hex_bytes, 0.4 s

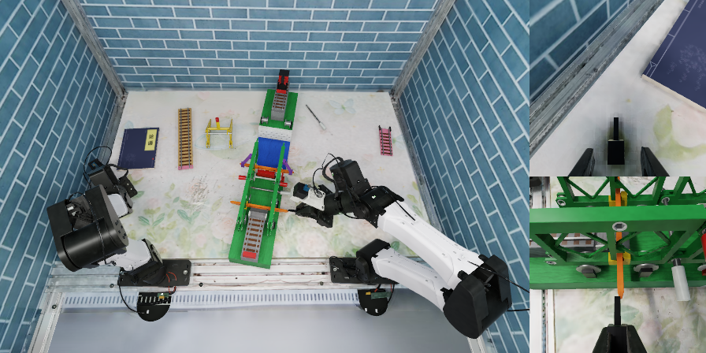R 122 762 320, -70 70 12, 18 2 98, 13. L -469 855 432, -45 69 57, 79 0 61, 38. Camera 890, 2 87 49, 100 -2 0

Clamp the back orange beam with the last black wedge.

800800800800800800FFF7C17FD85F7FF7E67F5964
